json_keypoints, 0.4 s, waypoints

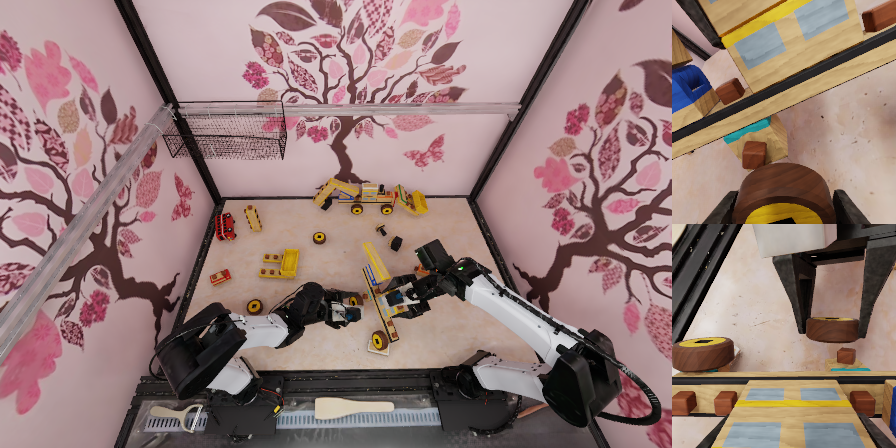R 184 -100 155, -2 67 -74, 92 30 25, 63. L 211 0 98, 35 -85 -40, -80 -5 -60, 51. Camera -123 63 887, 63 -1 -77, -2 -100 0
{"right": {"points": [185.7, -180.4, 244.1, 145.2, -112.4, 144.8, 222.0, -87.8, 165.2]}, "left": {"points": [169.4, 101.4, 146.4, 182.6, -1.7, 76.7, 239.6, 1.5, 119.0]}}

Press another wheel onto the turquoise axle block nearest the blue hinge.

{"right": {"points": [183.8, -182.0, 239.2, 148.7, -114.4, 140.1, 213.4, -93.9, 155.7]}, "left": {"points": [171.6, 102.7, 150.1, 191.2, -2.0, 87.7, 236.6, 1.3, 123.1]}}
